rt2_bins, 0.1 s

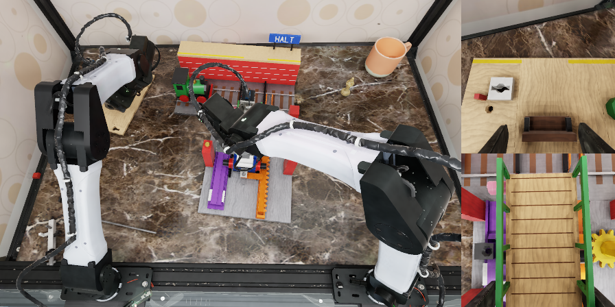R 337 -12 76, 47 -5 -88, -12 -99 0, 79. L 511 378 38, 19 68 -70, 97 -26 0, 69. Camera -3 5 702, 43 3 -90, 1 -100 -3

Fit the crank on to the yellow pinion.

0 127 128 130 128 128 128 36 128 128 128 128 128 128 65
